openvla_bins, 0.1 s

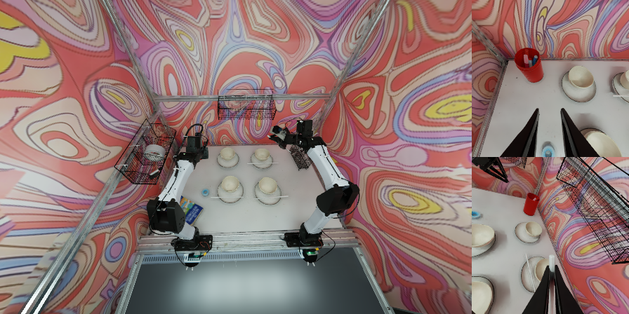R 206 -112 785, -72 -17 68, 36 -92 15, 7. L -209 -35 838, -2 -18 98, 100 -3 2, 30. Camera 882, 0 -64 -76

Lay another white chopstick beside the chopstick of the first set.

111 140 125 119 134 121 0 128 128 128 128 128 128 84
